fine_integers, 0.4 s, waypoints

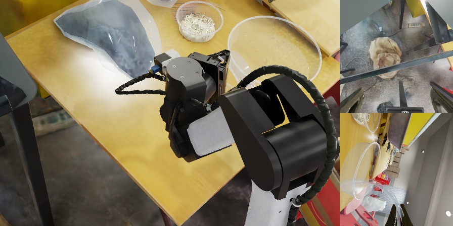R 402 -293 155, 62 -78 -7, 26 12 96, 7. L 270 244 312, 46 1 -89, 2 -100 -1, 93. Camera -107 74 835, 50 -27 -83, -32 -94 11
40193,-29267,15498,14701,7491,2982,722,27042,24407,31194,-30422,-272,-7431,9320

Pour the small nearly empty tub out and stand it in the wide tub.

40118,-29709,14525,15682,8188,2904,584,27041,24404,31202,-30422,-273,-7436,9320
